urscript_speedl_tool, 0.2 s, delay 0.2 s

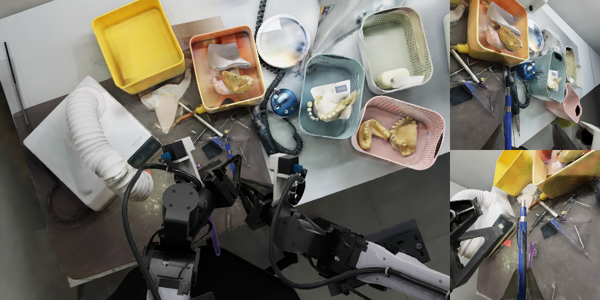R 31 1049 -11, -67 47 57, 67 71 21, 6. L 2 1008 30, 47 55 69, 67 -73 13, 48. Camera 1163, 0 100 5, 100 0 0

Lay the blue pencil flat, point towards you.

speedl(in_tool([-0.003, -0.005, 0.000, 0.02, -0.01, 0.00]), a=5) # right
rq_move(255) # right
speedl(in_tool([-0.015, -0.013, 0.025, 0.06, -0.05, 0.00]), a=5) # left
rq_move(124) # left
